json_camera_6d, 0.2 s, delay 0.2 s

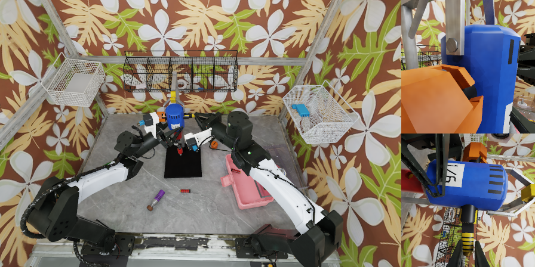R -12 -59 670, -71 -49 51, -10 -64 -76, 14. L -91 -39 706, 82 -56 10, 52 66 -54, 62. Camera 871, 0 -64 -77
{"right": {"position": [-0.012, -0.059, 0.670], "rotation": [-0.702, 0.585, -0.406, -0.099, -0.645, -0.758], "gripper": 0.014}, "left": {"position": [-0.091, -0.039, 0.706], "rotation": [-0.240, -0.490, -0.838, 0.520, 0.664, -0.538], "gripper": 0.062}}

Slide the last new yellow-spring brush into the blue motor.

{"right": {"position": [-0.011, -0.056, 0.664], "rotation": [-0.665, 0.575, -0.477, -0.007, -0.643, -0.766], "gripper": 0.012}, "left": {"position": [-0.089, -0.037, 0.704], "rotation": [-0.240, -0.490, -0.838, 0.506, 0.674, -0.538], "gripper": 0.050}}
